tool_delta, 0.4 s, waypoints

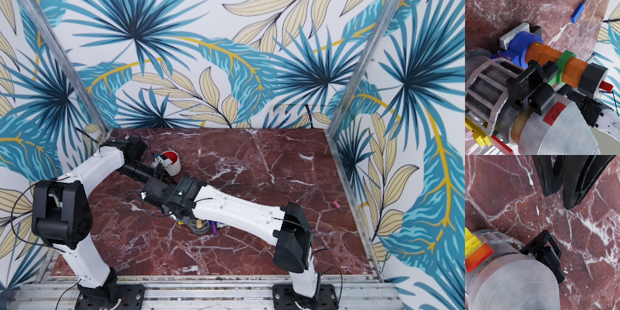R -129 679 349, -6 84 54, 33 -49 81, 22. L -192 711 415, 82 55 -15, 57 -81 16, 16. Camera 883, 1 78 62, 100 -1 0

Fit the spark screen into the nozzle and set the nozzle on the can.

R498497506500501501485 L500500500500500500499
